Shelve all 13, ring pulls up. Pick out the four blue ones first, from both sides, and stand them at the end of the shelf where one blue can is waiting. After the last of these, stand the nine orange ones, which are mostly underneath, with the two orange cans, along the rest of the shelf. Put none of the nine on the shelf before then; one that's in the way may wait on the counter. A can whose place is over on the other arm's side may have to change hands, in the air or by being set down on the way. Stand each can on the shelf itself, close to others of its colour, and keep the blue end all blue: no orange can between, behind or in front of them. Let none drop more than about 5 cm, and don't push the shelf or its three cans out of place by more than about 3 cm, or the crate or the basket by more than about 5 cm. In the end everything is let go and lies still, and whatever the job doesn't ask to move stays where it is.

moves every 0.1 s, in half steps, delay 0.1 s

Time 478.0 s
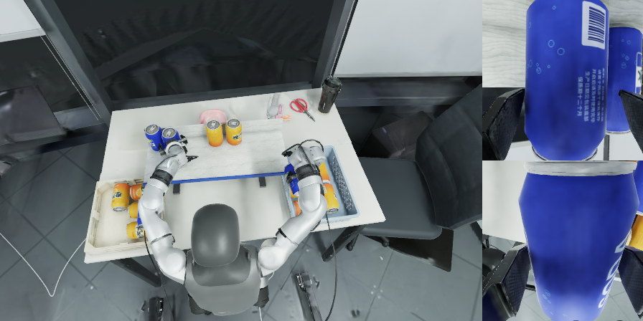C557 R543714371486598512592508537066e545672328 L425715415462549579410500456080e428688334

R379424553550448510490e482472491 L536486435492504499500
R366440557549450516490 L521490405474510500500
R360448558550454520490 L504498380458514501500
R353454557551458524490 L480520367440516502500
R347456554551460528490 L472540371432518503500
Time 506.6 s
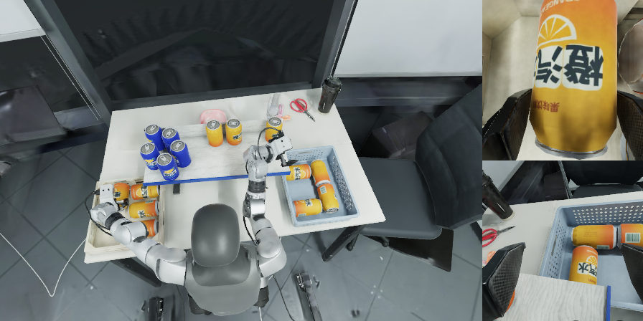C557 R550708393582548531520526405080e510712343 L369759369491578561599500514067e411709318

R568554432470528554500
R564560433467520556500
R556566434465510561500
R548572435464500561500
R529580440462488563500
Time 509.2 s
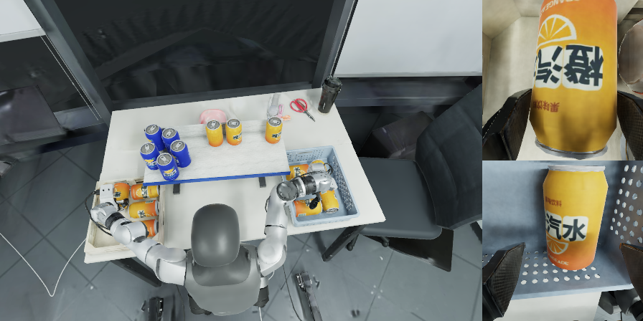C557 R562747363502599487514487402080e531696345 L369760369491578561599500514067e410709317

R498550490 L490466489
R498566488502500498500 L482452489505496505490
R500572488 L473418486506498509490e473490448
R503568493 L470384489510500512490
R504550499 L475366506511510529490
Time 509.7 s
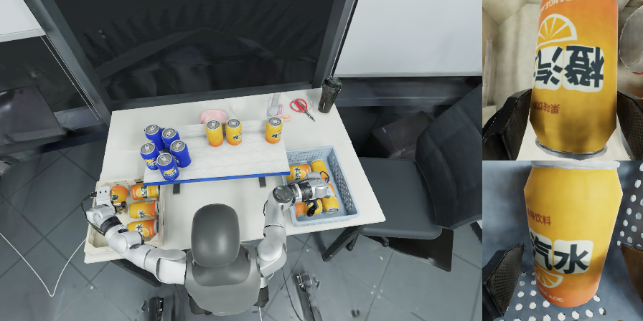C557 R562761360503599486515486402080e530704345 L366752364490580559599502514066e407710311

R502534502e506512497 L489376518509514541490
R501514506502500500491e504498499 L512372549509522555490
R502508498498500500491 L519362564511526565490
R502502500500502500463 L524352571512528569490
R500500498500502500467 L521352565510528571490
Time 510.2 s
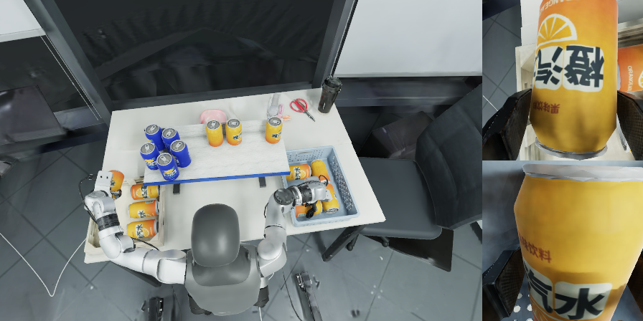C557 R563765361503599487516486402067e531707344 L371731373477573564594534495066e405704308

R502500498500502500474 L520350558508528572490
R500500498500502500474 L520352549506528572490
R502486502500502500474 L523352541506530570490
R503470506 L526352536505530568490
R506448511502500500490 L531350527505532568490
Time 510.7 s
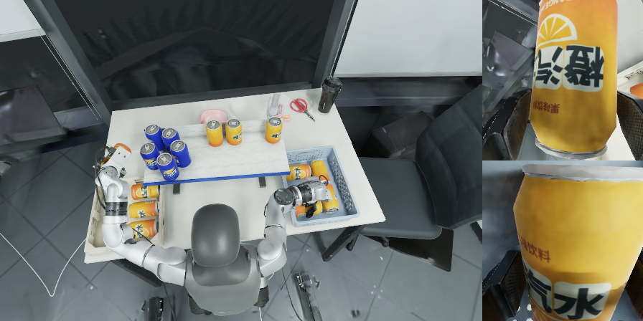C557 R563763361503599487515486402067e531705344 L381703386465558573565572474066e407695313

R511432516506500497490 L536352522507534566490
R516424526512498488490 L540358512507536564490
R522418535517496481490 L546360509506538562490
R537406549527494467490e478454504 L555368501506540560490
R543396564536490460490 L560376496506540560490
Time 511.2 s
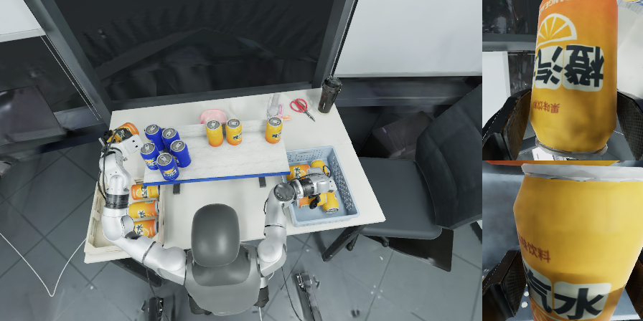C557 R566748367511599498516496401067e529697345 L393677391469543585517590460066e410686316

R548388571541486453490 L569392490506544558490
R549384577544482448490 L579402489505546556490
R538378585546476448490 L589422485503550556490
R529372590550472445490 L599436484503552556490
R513376589548468445490 L607460482501554555490
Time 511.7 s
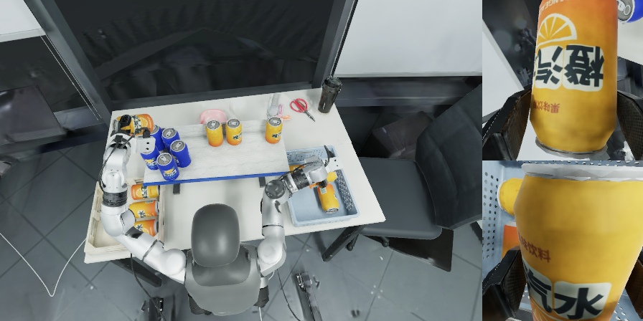C557 R574726384542586530532517407067e525695346 L412661390485536592463584461066e413680317

R499376589548464445490 L613476483501556553490
R475380591550460447490 L620502488500558551490
R458382590550456449490 L624520491500558549490
R431394586550452449490 L623538498501556544490
R418400579550450449490e473548496 L620550502501554542490
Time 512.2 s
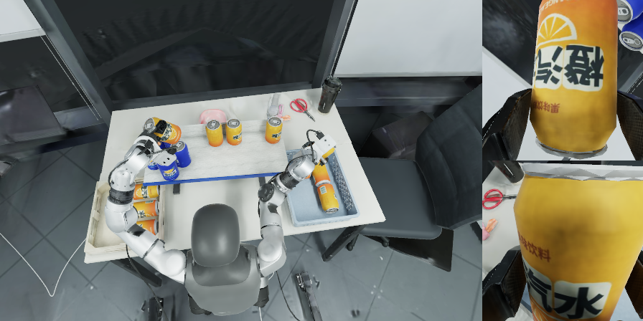C557 R570708401552554566565525428066e521703346 L437667389508541591420558481066e416679320

R390420569549446453490e464560492 L613564510503550540490
R380432557545448456490 L608568516504546538490
R373450539544450460490 L600572526504540536490
R362458533542450463490 L595572533506538534490
R356472522539450469490 L586572540506538534490
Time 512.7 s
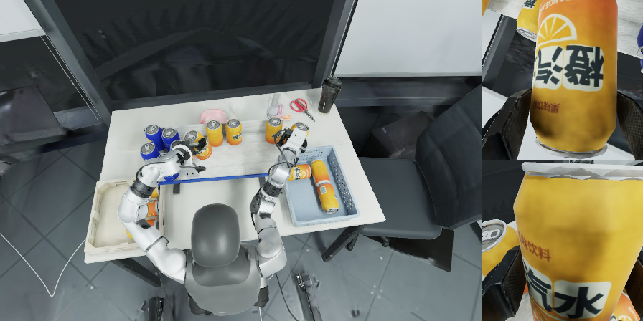C557 R543705414530523592593515466066e515718341 L463690393526553581405528512066e422683328

R358480513538454471490 L577572548506536534490
R361492505535456476490 L558550553506534536490
R359500503533458478490 L538530559508532535490
R398496521528470485490 L521506567510516521490
R436492539523482492490 L514498573509502507490
